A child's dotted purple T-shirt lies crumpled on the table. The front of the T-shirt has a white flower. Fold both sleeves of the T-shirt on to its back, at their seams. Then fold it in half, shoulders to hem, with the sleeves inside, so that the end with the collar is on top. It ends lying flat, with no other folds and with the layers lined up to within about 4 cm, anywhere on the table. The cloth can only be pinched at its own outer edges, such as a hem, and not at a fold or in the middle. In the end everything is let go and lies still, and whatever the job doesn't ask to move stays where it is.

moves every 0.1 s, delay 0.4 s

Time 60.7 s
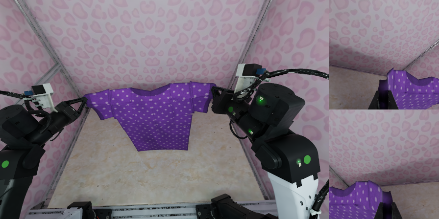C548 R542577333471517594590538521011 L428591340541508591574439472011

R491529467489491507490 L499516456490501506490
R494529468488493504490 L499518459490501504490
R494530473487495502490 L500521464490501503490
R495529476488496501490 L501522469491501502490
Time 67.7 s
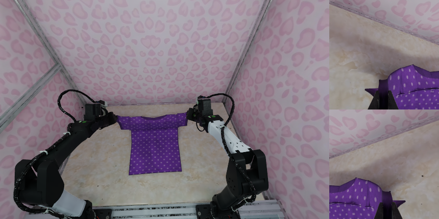C548 R536665384474566571591541495011 L426670381523566571591459509011

R495527530494499500490 L506525534496499500490
R495528528493499500490 L507527532495499500490
R495528524492499500490 L507527529494499500490
R497522513492499500490 L506520520494499500490
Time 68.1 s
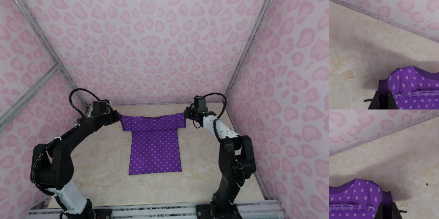C548 R535676395474570567591540493011 L426681392523570567591460511011

R497522507491499501490 L505519514493499500490
R497520504491499501490 L505518509493499500490
R496519504492499501490 L506518509494499500490
R496520501492499501490 L506520506493499500490
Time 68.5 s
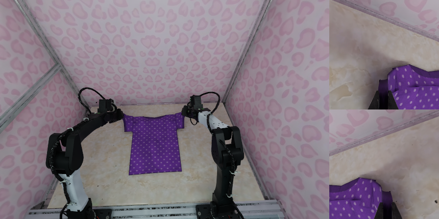C548 R533684404475573564592539492011 L427689400523573565591460513011

R497518499492499501490 L506518505493499500490
R497514499493499501490 L506515505494499500490
R496512500493499501490 L507512504495499500490
R496512499493499501490 L507512503495499500490
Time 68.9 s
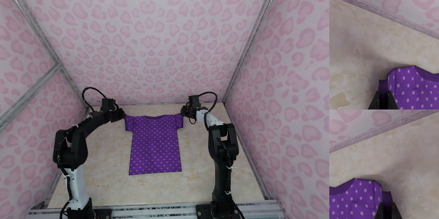C548 R533689408475575561592538490011 L427694404523575562591461515011

R496513499493499501490 L507512503495499500490
R497514497493499501490 L506512503495499500490
R498511496493499501490 L506510502496499500490
R498508495494499501490 L505508501496499500490
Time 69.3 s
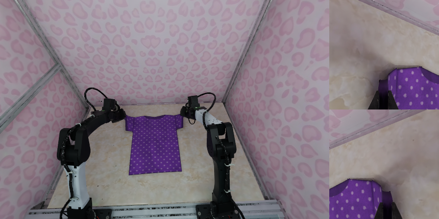C548 R532693409475577558592538489011 L427698405522578559591461516011

R498505495495499501490 L505506500497499500490
R498504495496499501490 L505505500
R498504495496499501490 L505505500
R498504495496499501490 L505505500
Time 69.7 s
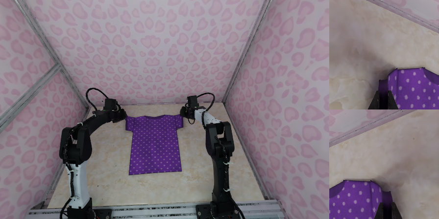C548 R532695410476579557592537488011 L428700406522579558591461517011

R498504496496499501490 L504504500
R498503497497499501490 L503504499
R498503497 L500502499
R498503498
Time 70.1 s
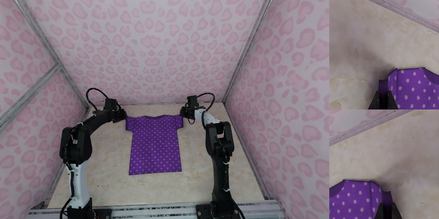C548 R532695410476579556592537487011 L428700406523579557591461518011

hold
hold
hold
hold
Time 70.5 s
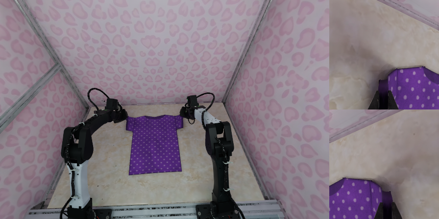C548 R532696409475581554592537487011 L429701406523580556590461518011

hold
R500498501
R501498501
hold
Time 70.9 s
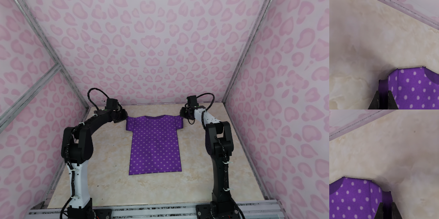C548 R532696409475581553592537487011 L429701406522580556590462519011

hold
R502501485498500501490 L499502486497501500490
R504502470495500501490 L497505471495501499490
R504502468494500501490 L497506468494501499490
R503492469497500502490 L499499465495501502490
R502482474500500502490 L503484472498502505490
R501481481503500501490 L506475482502502512490
R500481493506500500490 L510473490503503519490
R498483502508500500490 L513476495504504524490
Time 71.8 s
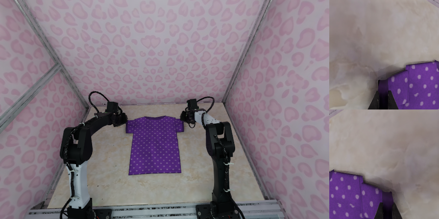C548 R532702402475585547592536484011 L429707399522584550591464522011

R498485504508500500490 L511475499504504527490
R500485503507500499490 L507475501503503529490
R501485502506501499490 L504481499500501530490
R501486500505501499490 L502490496497499532490
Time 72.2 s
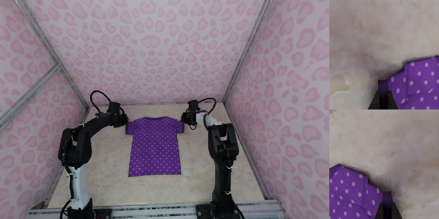C548 R533699398474584547592537484011 L431704395513586549594474520011

R502487498504501499490 L501499492495498533490
R502488497504501499490 L500503489494497534490
R502488497503501499490 L500501489494497534490
R501488499503501499490 L502500490496497534490
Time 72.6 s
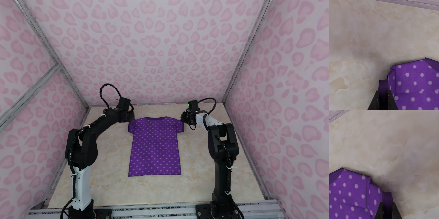C548 R533699399474582550591538486011 L437695399495584554599497515011

R500490501 L504500490497497535490
R500496500 L506503489498497534490
L508504489499497534490
R501503499 L512511488501498529490
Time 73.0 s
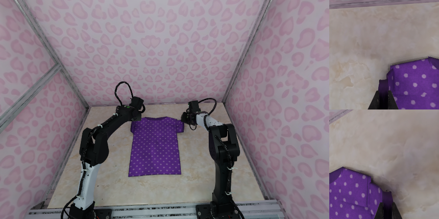C548 R533697399474581552591538486011 L443695400469580552595528514011

R500503499 L515515489503499524490
L507512490502499518490
L508515494502500513490
L511518496502502508490
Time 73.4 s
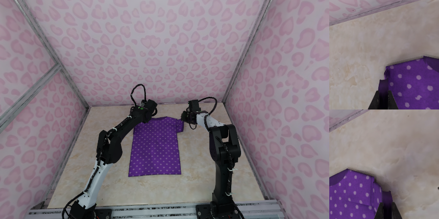C548 R533695399475581554591538486011 L450696400452570554586549513011

L509516498502501506490
L503512498501500505518
L498508497500500506518
L496503497500499505515
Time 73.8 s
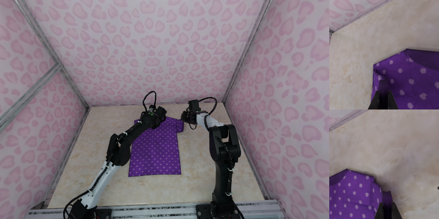C548 R533695399475581554591538486011 L457703398445562556579560511011

L495498498500499505500
L494498497500499505500
L494499496500499505500
R500501500500499499490 L501488490501500504500
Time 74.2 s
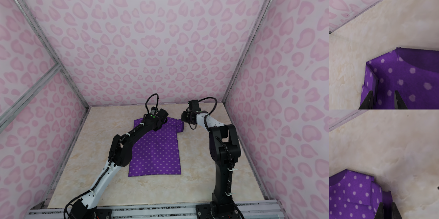C548 R533695399475581554591538486011 L459707398446561557579560510027

L508477484502501502500
R499501500499499498490 L511471485
R496498500499499491490 L504465491499505498500
R493495500498498484490 L494461498495508498500
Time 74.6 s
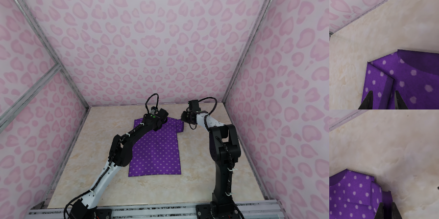C548 R533695399475581554591538486011 L459706398444560558578562511027

R490491501498498477490 L485465503490512498500
R490491502498498473490 L481471508486515497500
R494498500496499470490 L481479510486517496500
R499505497494501468490 L484484509488518495500
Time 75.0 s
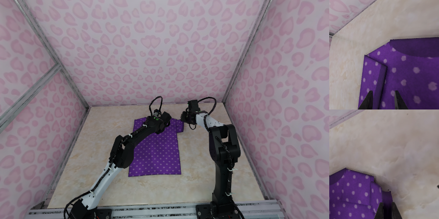C548 R531695398479582553593533486011 L461705393444559558575566504027

R501506497494502467490 L489486508491520492500
R502504496494503467490 L493483509495520490500
R500502496495503466490 L494479511498520488500
R500501496495504466490 L495476514500520487500
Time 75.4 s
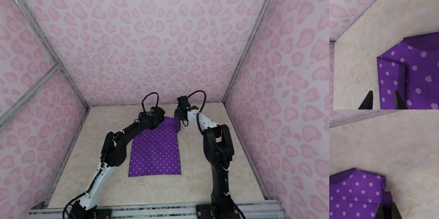C548 R524689399493583555599514491011 L454701394449566555573567488027

R498504495496504465490 L495476515500521486500
R497506494497504465490 L494476515500521486500
R497509492497504465490 L494477514500522487500
R496508493498504465490 L494477513500523487500
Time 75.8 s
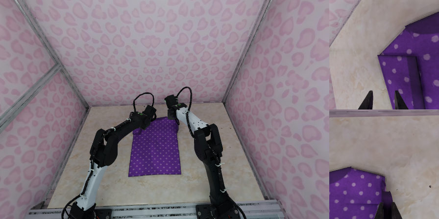C548 R517687400516583554599486491011 L447702394459574554572562470027

R494511493501503470490 L492476512500526486500
R492515492503503474490 L490474513499528485500
R492521491503501480490 L487472513499530484500
R488521496505500485490 L487471513499532484500
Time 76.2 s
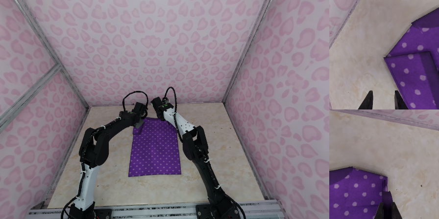C548 R509688400538574555591460491011 L441701397473579555571555456027

R488525498504499490490 L489469512499533483500
R487529501503499493490 L492466512500534483500
R494527501501500494518 L503468509502527486500
R501520501500501494518 L511482503501520489500
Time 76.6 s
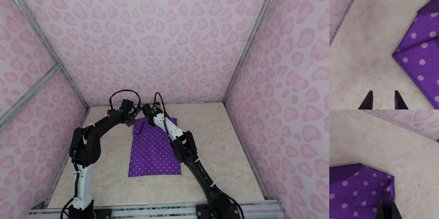C548 R501693398550564558582443492010 L432701399492585552566544439027

R505508502501501495515 L517498496499514492500
R506499503502502496500 L520501496498511493500
R506499503502502496500 L517497499500508493500
R507499502502502496500 L515494501501506494500
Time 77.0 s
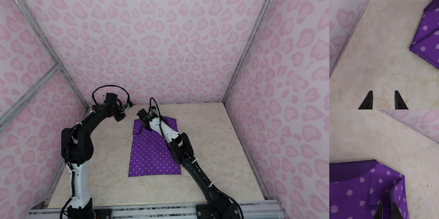C548 R496701397551561560580440494026 L422693404512585552555538425027

R502491494501499497500 L513493502502505494500
R494482487501497499500 L511493503502504495500
R492476488501496501500 L508496502501503496500
R489460499503490506500 L507498503501503497500
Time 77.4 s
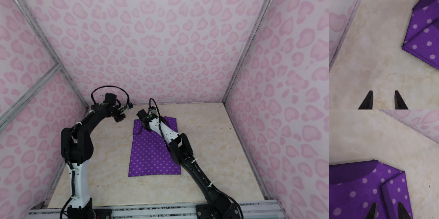C548 R495699398551560562580441492027 L424695402516586548551534421027

R492456506501485508500 L507501503500504498500
R498464510497480509500 L508504503499505498500
R497472516494476510500 L509506502498506498500
R499480519492473510500 L510506500498506498500
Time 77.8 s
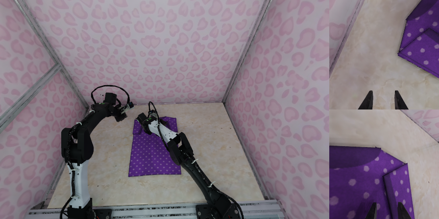C548 R496703394553559560576435497027 L428693403522585548549533420027

R498484520491472510500 L510506499498506498500
R495484517490470510500 L511505499498506498500
R492482515490469510500 L511505500498506498500
R491480513491468510500 L511505500497506498500
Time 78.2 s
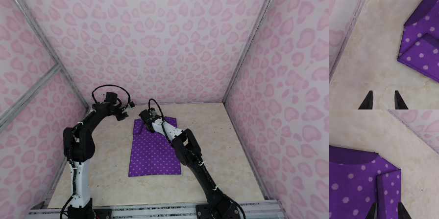C548 R498695395539566565577438516027 L430694405527584547546532417027

R492479512491468510500 L510506500497506498500
R493481511492467510500 L512507499497506498500
R493482510492467511500 L513509498497507497500
R492482510494467513500 L515510499497507497500
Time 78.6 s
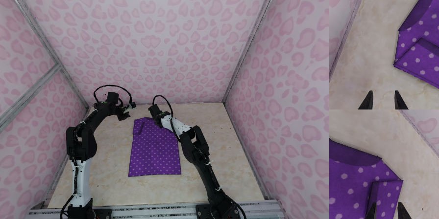C548 R502696400521576562573445542027 L433695406531584544541530414027

R490481510496467515500 L517510500497507497500
R490486509496466515500 L519510500497507497500
R490490508496466515500 L519510499497507497500
R489494507496467515500 L518510499497506498500
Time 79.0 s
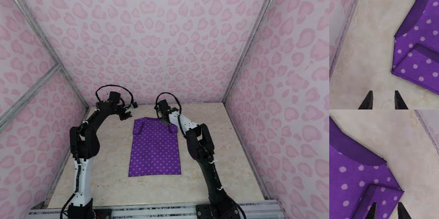C548 R505697403505583556563454562027 L437697407535584541537528411027

R488504503495469514500 L515510498497505498500
R488510498494473512500 L512508498497505498500
R486508493494479510500 L507506497497503498500
R486502493495481510500 L506505497498503498500
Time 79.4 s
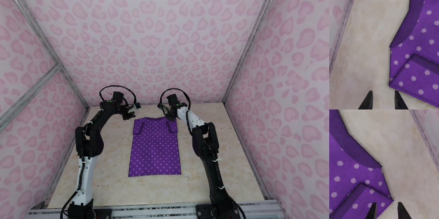C548 R508694408484584551549462578027 L442699408540583538531527409027

R488498495496482510500 L506506497498502499500
R490498498497482511500 L508506498498503499500
R494502497495483510500 L510508499498503499500
R495504494495485509500 L508507498497503498500
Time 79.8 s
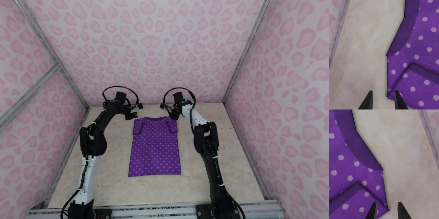C548 R509697410470585543535468588027 L446701409543583536527526407027

R493503491495488508500 L505506496497502499500
R490502487495491508500 L501504496497501499500
R489498490496493508500 L500503496
R489496493498494508500 L500502497
